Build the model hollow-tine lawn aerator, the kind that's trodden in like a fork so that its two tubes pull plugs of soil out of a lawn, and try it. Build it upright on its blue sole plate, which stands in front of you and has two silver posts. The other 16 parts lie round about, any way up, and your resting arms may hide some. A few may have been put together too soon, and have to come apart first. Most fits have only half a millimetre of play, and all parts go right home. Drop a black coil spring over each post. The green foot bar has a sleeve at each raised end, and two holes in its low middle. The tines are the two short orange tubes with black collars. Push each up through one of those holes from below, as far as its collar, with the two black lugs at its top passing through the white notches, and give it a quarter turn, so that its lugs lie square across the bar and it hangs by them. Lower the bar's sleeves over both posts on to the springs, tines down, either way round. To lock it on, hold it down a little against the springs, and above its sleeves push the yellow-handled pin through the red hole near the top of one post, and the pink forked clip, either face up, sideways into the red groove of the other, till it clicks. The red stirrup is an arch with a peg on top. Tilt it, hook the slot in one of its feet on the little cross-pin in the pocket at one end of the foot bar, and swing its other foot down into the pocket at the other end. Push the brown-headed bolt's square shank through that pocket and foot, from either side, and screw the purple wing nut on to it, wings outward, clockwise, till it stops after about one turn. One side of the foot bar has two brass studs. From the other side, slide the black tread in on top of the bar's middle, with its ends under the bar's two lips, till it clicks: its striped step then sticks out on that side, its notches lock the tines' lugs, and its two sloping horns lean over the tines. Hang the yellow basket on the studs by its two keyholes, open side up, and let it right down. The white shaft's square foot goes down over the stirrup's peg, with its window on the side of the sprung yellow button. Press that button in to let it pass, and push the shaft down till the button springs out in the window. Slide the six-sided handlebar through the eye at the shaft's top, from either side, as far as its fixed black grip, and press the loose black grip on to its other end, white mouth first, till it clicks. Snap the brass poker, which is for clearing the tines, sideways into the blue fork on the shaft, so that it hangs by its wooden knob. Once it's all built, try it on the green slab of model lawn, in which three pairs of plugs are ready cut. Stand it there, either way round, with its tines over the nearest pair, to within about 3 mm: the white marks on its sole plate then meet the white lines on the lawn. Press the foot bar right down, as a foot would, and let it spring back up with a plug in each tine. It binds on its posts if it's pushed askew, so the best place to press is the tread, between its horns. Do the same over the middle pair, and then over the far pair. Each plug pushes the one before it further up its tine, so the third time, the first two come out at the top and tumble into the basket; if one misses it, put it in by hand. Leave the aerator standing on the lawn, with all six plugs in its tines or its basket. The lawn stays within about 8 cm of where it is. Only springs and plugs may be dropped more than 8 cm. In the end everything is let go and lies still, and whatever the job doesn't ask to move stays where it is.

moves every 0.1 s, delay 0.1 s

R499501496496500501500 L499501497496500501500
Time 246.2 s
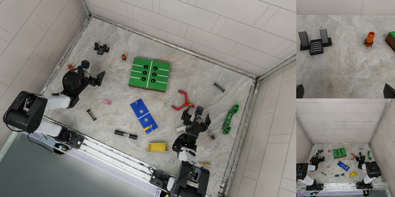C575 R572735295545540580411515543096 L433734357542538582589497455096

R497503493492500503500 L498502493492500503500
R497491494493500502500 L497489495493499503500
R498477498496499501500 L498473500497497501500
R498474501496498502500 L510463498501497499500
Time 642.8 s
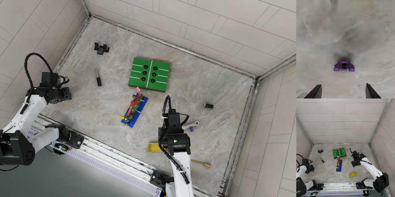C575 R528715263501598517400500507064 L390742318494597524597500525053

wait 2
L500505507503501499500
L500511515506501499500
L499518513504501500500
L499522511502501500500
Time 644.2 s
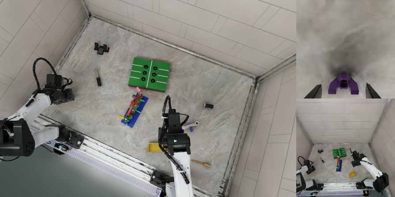C575 R528716263501599517400500507064 L390752319494597524597500525053

L499500504
L499500504
L499501503
hold
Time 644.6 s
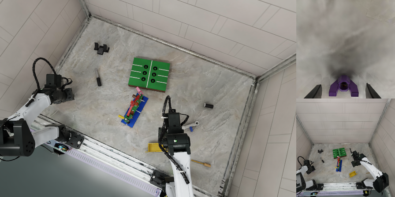C575 R528716263501599517400500507064 L389752320494597525597500525053

hold
hold
hold
hold
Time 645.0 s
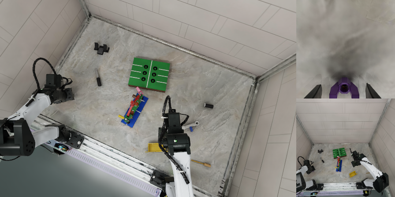C575 R528716263501599517400500507064 L389752321494596526597500524053

L501500500499500499460
L501500500499500499460
L501499500499500499464
L501499500499500500469
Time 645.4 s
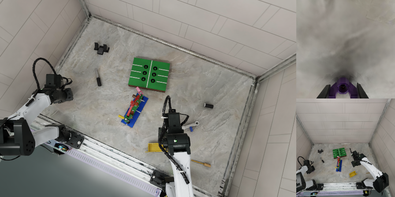C575 R528716263501599517400500507064 L389752321494597525597500524032

L500499500499500500469
L500499500499500500469
hold
hold
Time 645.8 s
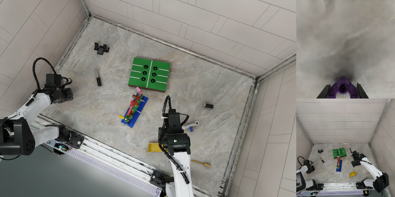C575 R528716263501598517400500507064 L389752321494597525597500524032

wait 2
L500493493497500500490
L500487486494500500490
L503476491496504500490
L505468498500508501490
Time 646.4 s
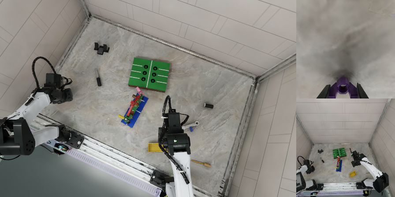C575 R528716263501598517400500507064 L389750318494598520597501524032

L521471499501525501490
L536478495499539502490
L554486484496555503490
L561488478496563504490
